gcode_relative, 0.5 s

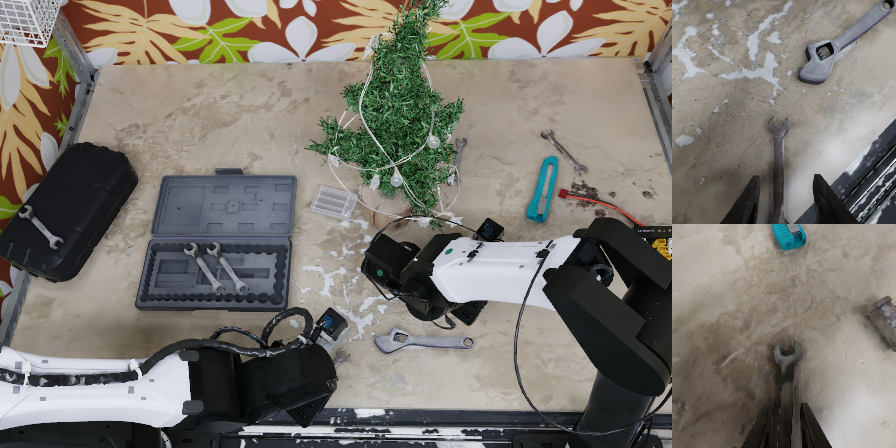R 261 -168 24, 48 -47 -74, -67 -74 4, 21. L 109 61 45, 40 -40 -82, -68 -73 2, 35. Camera -119 1 853, 50 5 -86, 2 -100 -4

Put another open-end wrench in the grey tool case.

T1 G91 G1 X-24.3 Y65.0 Z56.5 A1.2 B-0.9 C20.3 S0.0
T2 G91 G1 X-5.2 Y7.6 Z-31.1 A1.2 B0.5 C-0.5 S36.1
